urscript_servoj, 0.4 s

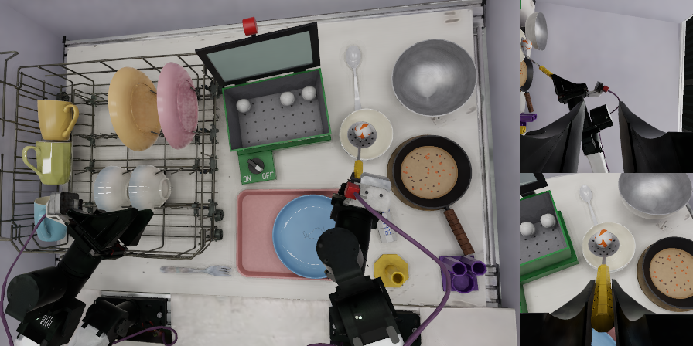R joints 21 58 41 -8 31 15, 328 -263 215, 90 -20 -38, -23 -97 -3, 16. L joints -22 46 33 15 15 -98, 269 112 339, 80 -60 2, 7 12 99, 33. Camera 288 -206 876, 8 19 -98, 0 -98 -19
servoj([0.3681, 1.0203, 0.7132, -0.1449, 0.5367, 0.2689]) # right
rq_move(209) # right
servoj([-0.3840, 0.8105, 0.5780, 0.2556, 0.2638, -1.7169]) # left
rq_move(161) # left

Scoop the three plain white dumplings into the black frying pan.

servoj([0.2244, 1.2289, 0.9833, -0.4579, 0.3289, 0.3028]) # right
rq_move(255) # right
